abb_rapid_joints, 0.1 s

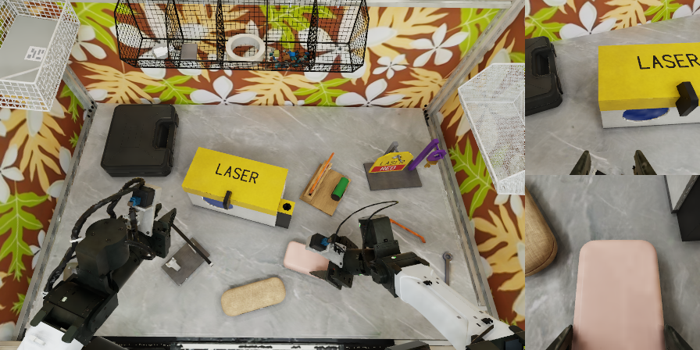R joints 12 81 30 -17 -38 -51, 230 -149 43, 17 66 -73, 95 -31 -6, 67. L joints -21 51 36 -14 -3 -1, 297 199 208, 83 -27 -49, -31 -95 0, 32. Camera 66 -2 834, 46 -1 -89, 1 -100 1
T_ROB_R: MoveAbsJ [11.6,80.6,29.9,-16.8,-37.7,-50.7], vmax, fine, tool0;
T_ROB_R: g_MoveTo 66.5;
T_ROB_L: MoveAbsJ [-20.9,50.6,35.6,-14.3,-2.6,-1.0], vmax, fine, tool0;
T_ROB_L: g_MoveTo 32.1;

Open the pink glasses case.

T_ROB_R: MoveAbsJ [9.3,85.0,36.0,-25.8,-43.0,-52.3], vmax, fine, tool0;
T_ROB_R: g_MoveTo 62.5;
T_ROB_L: g_MoveTo 32.2;
